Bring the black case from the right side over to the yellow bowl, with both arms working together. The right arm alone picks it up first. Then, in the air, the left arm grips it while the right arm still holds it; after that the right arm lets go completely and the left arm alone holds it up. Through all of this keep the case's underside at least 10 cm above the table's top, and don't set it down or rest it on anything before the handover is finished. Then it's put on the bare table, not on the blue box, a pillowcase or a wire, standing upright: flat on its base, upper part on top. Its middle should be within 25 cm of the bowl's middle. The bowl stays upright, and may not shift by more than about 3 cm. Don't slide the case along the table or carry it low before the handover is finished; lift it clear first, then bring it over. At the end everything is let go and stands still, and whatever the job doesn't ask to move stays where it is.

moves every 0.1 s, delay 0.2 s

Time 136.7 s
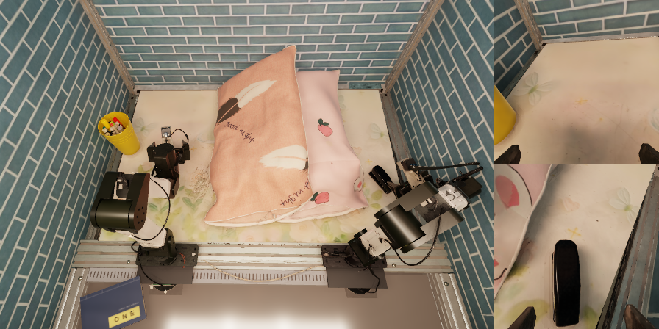C560 R621710354482561577589477539072 L419709393474534590596519521096

hold
R500514502498500502492
R500528505497501504492
R500543509497501504500
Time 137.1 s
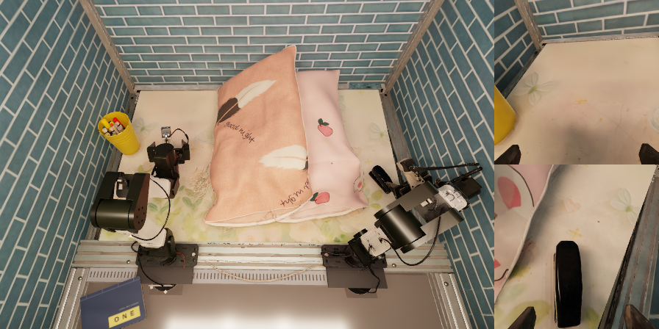C560 R621710354482561577589477539068 L419709393474534590596519521096

R499549514497501503500
R503539515
R507527515500502497500
R510512511501503495500
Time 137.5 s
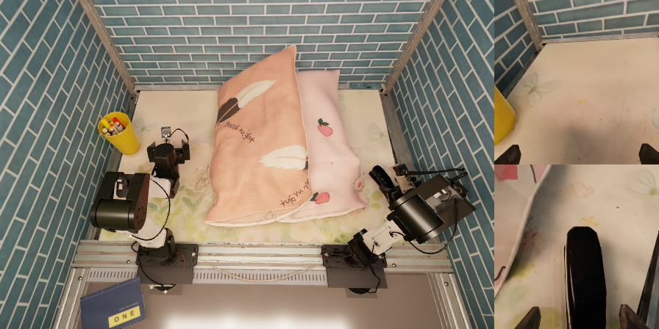C560 R618726356475562574590487541064 L419709393474534590596519521096

R510505507500503495500
R507503504499502497500
R505503502498502498500
R503504501498502499500
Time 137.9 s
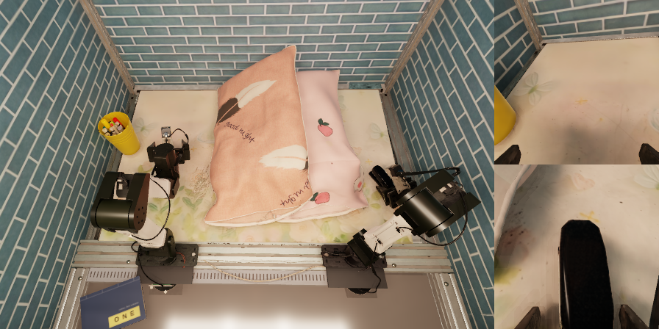C560 R619728358478561576590482540064 L419709393474534590596519521096

R503504501497501499500
R502504500497501499500
R501503500
hold
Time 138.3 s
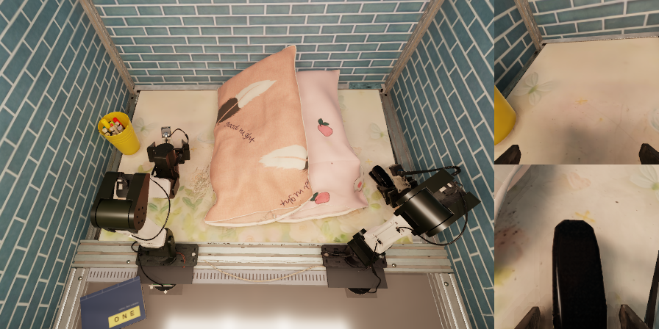C560 R620728358479561576590482539064 L419709393474534590596519521096

hold
hold
R501495498500500500460 L500500500500500500476
R502491495500500500460 L500500500500500500476
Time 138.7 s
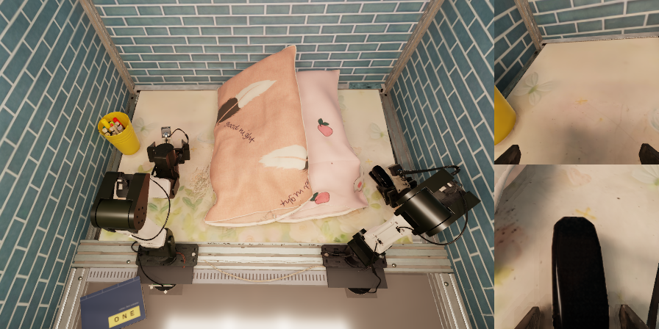C560 R620729358480562575590483539064 L419709393474534590596519521096

R501490496500500500460 L500500500500500500487
R503489498502499498468
R503489500503499498468
R503489501503499498468
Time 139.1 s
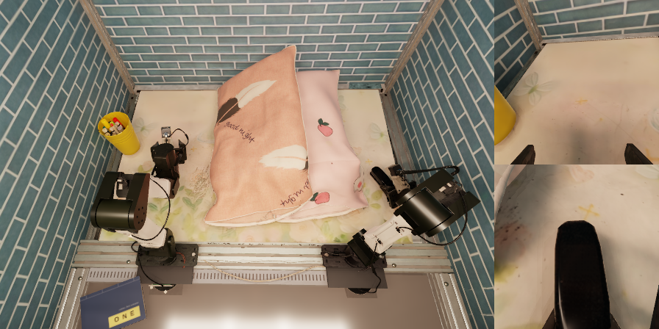C560 R619729357479564574591485539033 L419709393474534590596519521072

R504489501503499498490
R504489501503499498490
R504473502504499497490
R504457504506499496490
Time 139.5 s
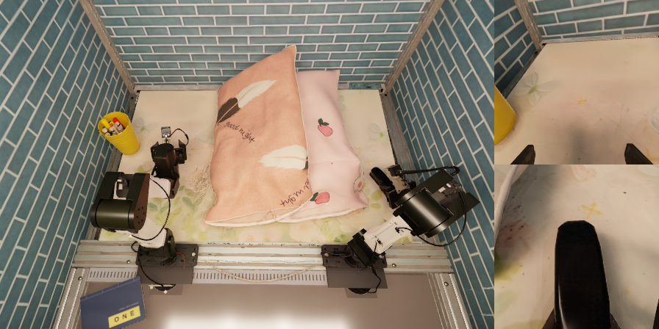C560 R619729356478565573591486539033 L419709393474534590596519521072

R503434505510497494490
R501421504513496494490
R495414502515495495490
R489412502517493496490
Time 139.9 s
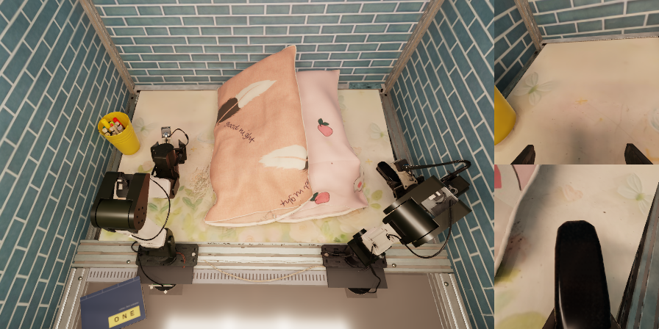C560 R622715357484563576589477539033 L419709393474534590596519521072

R476415507517491497490 L506490498500505501500
R466418512516490498490 L513480496499511502500
R453424517512483501490 L523465492499519503500
R443427521508477503490 L532457490499525504500
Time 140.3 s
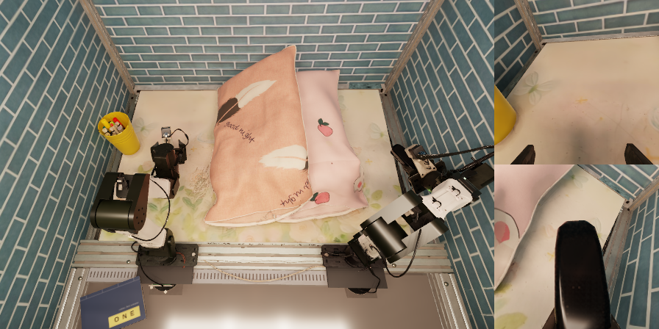C560 R621686358488552584583458538033 L420707392476535591596520519072

R433440521505473505490 L538457489497529505500
R424455518502471505490 L541460489495531506500
R416475515500471506490 L544465486492532506500
R414482513500472505490 L545468484492532506500
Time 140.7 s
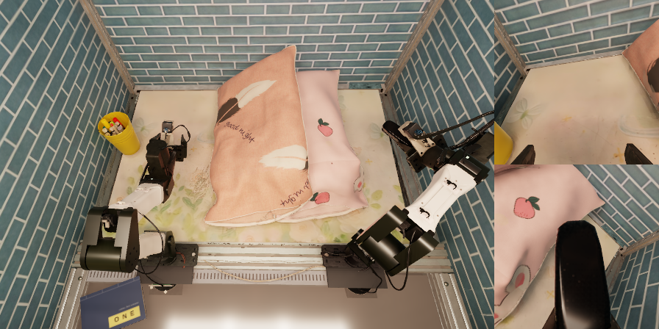C560 R602664366468547582569453555033 L429690389497530595597523496072

R416488512500474504490 L547470481492532506500
R418488512502476502490 L549470480492533506500
R421487514504477500490 L551470478493533506500
R423488517505478499490 L553468477494534506500
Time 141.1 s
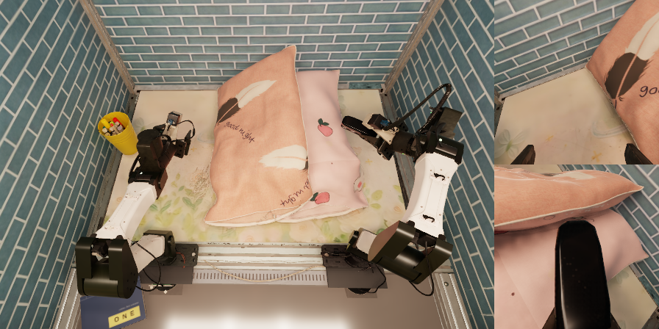C560 R572663369439548563547458577033 L440677386521534592591528469072

R424489520505478499490 L555469474495534506500
R423491524505479500490 L554468474495534506500
R422491525506479500490 L554471474495534506500
R420490524506478501490 L553474474494533506500
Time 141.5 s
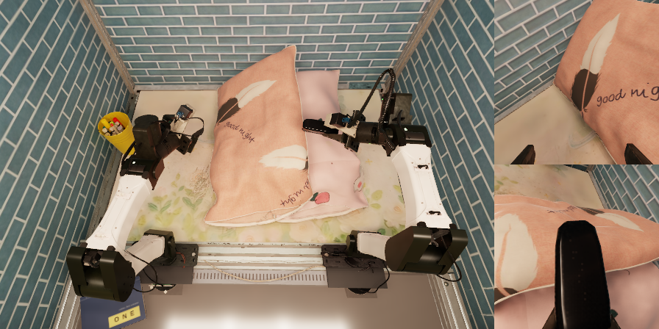C560 R548662371425549545524457587033 L453666382543537582577532445072

R418488523507478501490 L553476472494533506500
R417488522507477502490 L553475471495533505500
R427490518507480502490 L546478473495529504500
R437492515506482502490 L539483475495525504500
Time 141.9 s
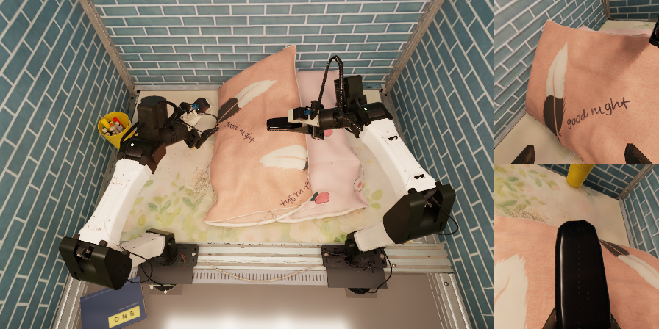C560 R518662376416551520496457590033 L471653376566543562551535421072

R462494509505488502490 L524492481496517503500
R480494505503493502490 L513498486497511502500
R492495501502496502490 L505502489497506500500
R494494501502497503490 L504499492498504499500
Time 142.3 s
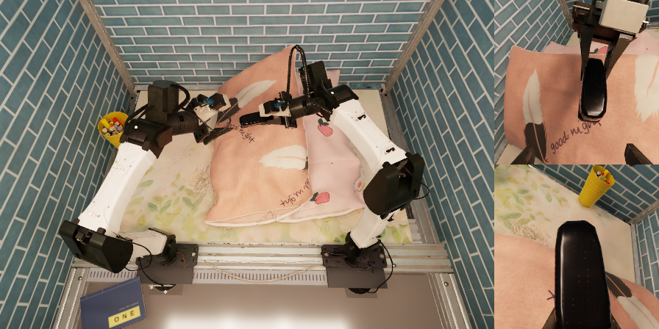C560 R504662380415551510483455588033 L480649372574547548535534413072

R493495503502498503490 L504497494499504499500
R493495503502498504490 L504497495499504499500
R493495503502498504490 L504496496499503499500
R494495503502498503490 L503497498
